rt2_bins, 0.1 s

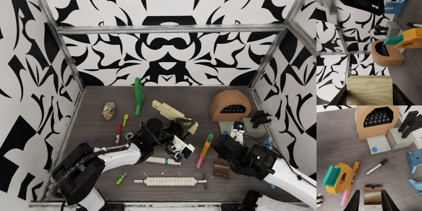R 215 -231 203, 70 -22 -69, -26 -96 4, 31. L 283 -75 232, 39 -92 -10, -3 9 -100, 60. Camera -126 59 882, 63 0 -78, 0 -100 0

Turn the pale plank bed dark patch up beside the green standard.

0 128 128 128 128 128 128 167 127 128 130 126 125 126 125
